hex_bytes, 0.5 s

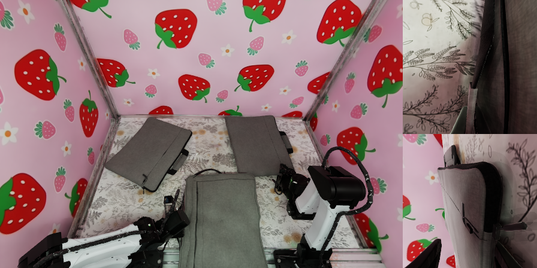R 401 846 489, 5 37 93, -2 93 -37, 55. L -82 858 246, 22 87 45, 97 -25 1, 6. Camera 879, 2 76 65, 100 -2 0

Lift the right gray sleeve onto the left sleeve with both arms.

7F87AD88B855801802672800800800800800800FFF
